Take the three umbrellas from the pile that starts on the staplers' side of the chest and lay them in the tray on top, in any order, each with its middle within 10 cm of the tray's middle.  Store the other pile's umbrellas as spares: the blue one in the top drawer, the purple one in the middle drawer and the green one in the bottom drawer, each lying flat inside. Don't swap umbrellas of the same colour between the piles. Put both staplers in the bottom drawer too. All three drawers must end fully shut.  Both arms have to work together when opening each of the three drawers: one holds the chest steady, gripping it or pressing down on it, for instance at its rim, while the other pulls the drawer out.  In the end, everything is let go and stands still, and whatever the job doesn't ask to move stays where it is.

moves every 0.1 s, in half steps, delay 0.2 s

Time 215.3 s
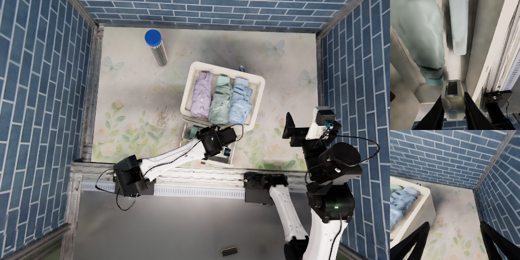C583 R583648281507543590599483500088 L501710254489599500475497403032

hold
hold
hold
hold
hold
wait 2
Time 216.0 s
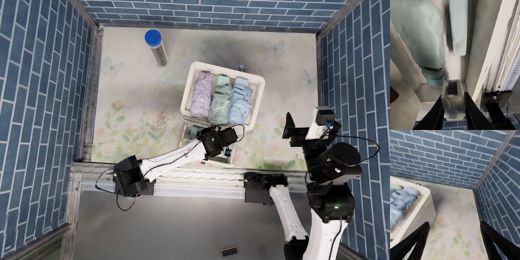C583 R583648281507543590599483500088 L501709254489599500475497403032

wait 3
L504508503500500498490
L509514504501498494490
L511532504501498494490
L511550504
L504566501
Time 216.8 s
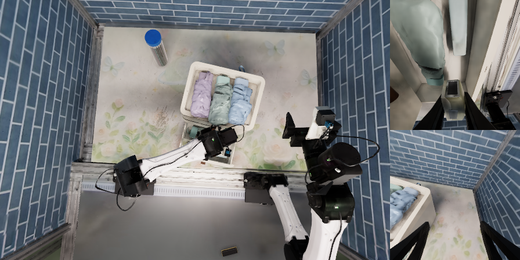C583 R583648281507543590599483500088 L502710254490600501475498403032

L504572501
L504568501
L507560504499496496490
L507550504
L504544503
